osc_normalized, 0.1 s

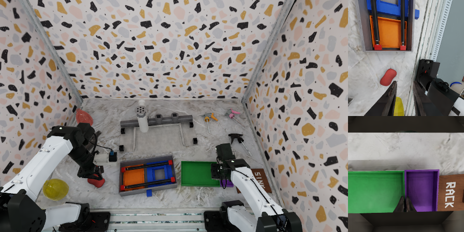R 196 -294 53, 30 -4 -95, -5 -100 3, 6. L 148 236 164, -20 -29 -94, -96 -15 25, 30. Camera -128 -58 873, 64 -2 -77, -1 -100 1

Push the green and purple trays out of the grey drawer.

[0.000, -0.004, -0.018, -0.005, -0.002, -0.001, 1.00, 0.000, 0.000, 0.000, 0.000, 0.000, 0.000, 0.34]
